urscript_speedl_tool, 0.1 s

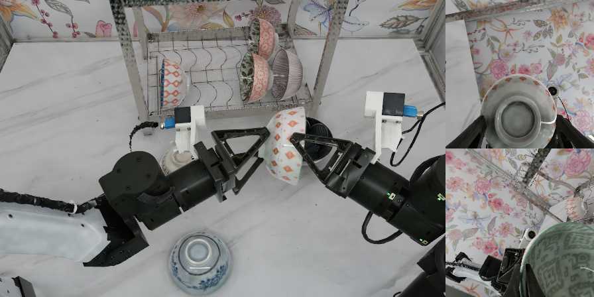R 102 417 310, -79 -6 61, 29 84 47, 6. L 53 463 334, 86 -14 49, -3 -98 -22, 77. Camera 708, 0 81 58, 100 0 0

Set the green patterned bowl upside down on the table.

speedl(in_tool([-0.014, -0.002, 0.000, 0.01, -0.04, -0.02]), a=5) # right
rq_move(255) # right
speedl(in_tool([-0.004, 0.007, 0.002, -0.01, -0.04, -0.04]), a=5) # left
rq_move(55) # left
